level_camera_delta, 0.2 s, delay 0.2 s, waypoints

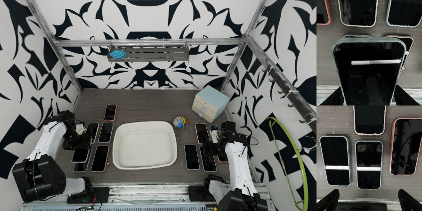R 295 772 307, -2 98 19, 100 1 2, 90. L -406 771 328, 3 100 -4, 100 -3 8, 74. Camera 885, 0 78 63, 100 0 0

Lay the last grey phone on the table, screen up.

R500500500499500499501 L444514493504499497486
